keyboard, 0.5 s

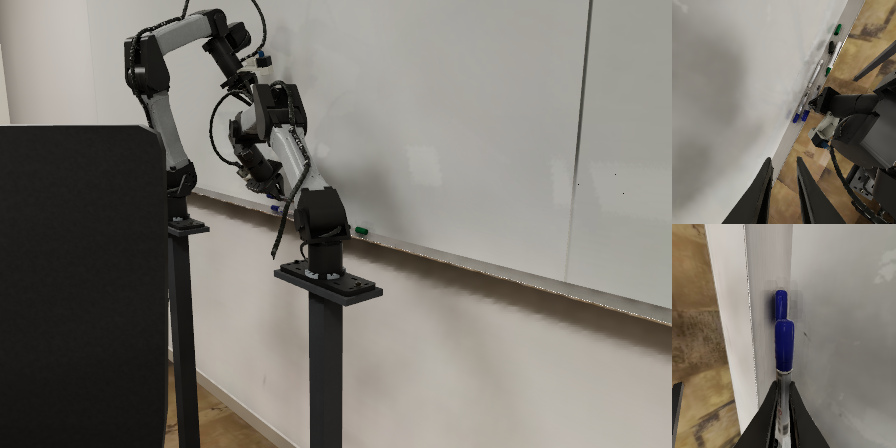R -155 270 1557, 41 74 53, 56 -66 49, 13. L -222 22 1617, 53 84 4, -37 27 -89, 26. Camera 330, 0 22 98, 100 0 0

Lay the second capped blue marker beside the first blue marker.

R> f6 w3 k1 j1 x13 L> a7 f3 w10 q2 x1
